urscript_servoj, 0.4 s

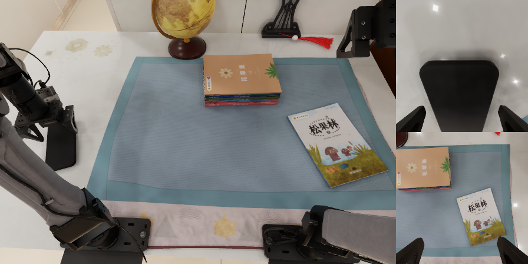R joints -13 76 99 -85 -6 -12, 272 -271 300, 48 1 -88, 1 -100 -1, 92. L joints 37 111 77 -62 -2 18, 251 434 26, -12 -3 -99, 32 -95 -1, 92. Camera -43 0 545, 51 5 -86, 5 -100 -3
servoj([-0.2324, 1.3192, 1.7201, -1.4749, -0.1092, -0.2085]) # right
rq_move(0) # right
servoj([0.6441, 1.9314, 1.3462, -1.0894, -0.0368, 0.3128]) # left
rq_move(0) # left

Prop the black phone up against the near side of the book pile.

servoj([0.6541, 1.9847, 1.3495, -1.0866, -0.0336, 0.3154]) # left
